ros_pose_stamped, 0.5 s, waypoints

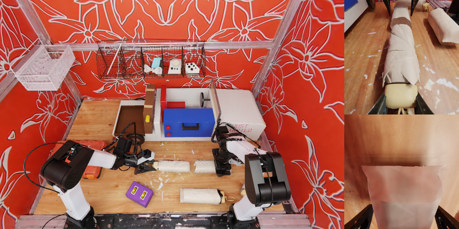R 250 -274 25, -1 4 -100, -100 0 1, 86. L 253 43 34, -3 -90 -45, -100 2 2, 34. Camera -127 -54 874, 65 1 -76, 0 -100 -1
right_pose: {position: {x: 0.2502, y: -0.2743, z: 0.0248}, orientation: {x: -0.708, y: 0.706, z: 0.019, w: 0.009}}
right_gripper: {position: 0.0860}
left_pose: {position: {x: 0.2527, y: 0.0433, z: 0.0340}, orientation: {x: 0.597, y: -0.605, z: 0.364, w: 0.381}}
left_gripper: {position: 0.0342}

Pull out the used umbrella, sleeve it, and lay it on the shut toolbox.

right_gripper: {position: 0.0177}
left_pose: {position: {x: 0.2526, y: 0.0434, z: 0.0338}, orientation: {x: 0.598, y: -0.605, z: 0.363, w: 0.381}}
left_gripper: {position: 0.0000}
